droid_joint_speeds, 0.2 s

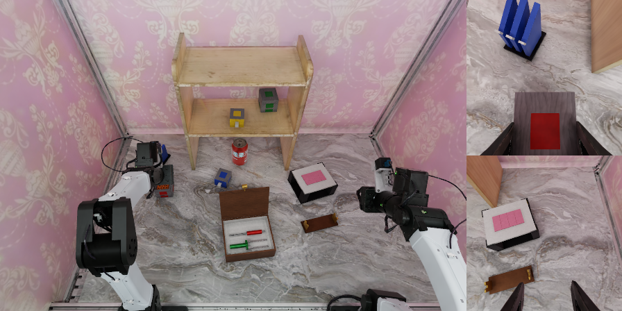R joints -7 58 50 -38 -5 -5, 298 -328 200, 71 0 -71, -1 -100 -1, 49. L joints 4 100 65 -19 0 -1, 441 337 96, 59 4 -80, 8 -100 0, 61. Camera -119 70 883, 64 1 -77, 0 -100 -1

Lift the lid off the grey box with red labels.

[0.00, 0.00, 0.00, 0.00, 0.00, 0.00, 0.47, -0.39, 0.04, 0.09, -0.06, -0.22, -0.31, 0.40]
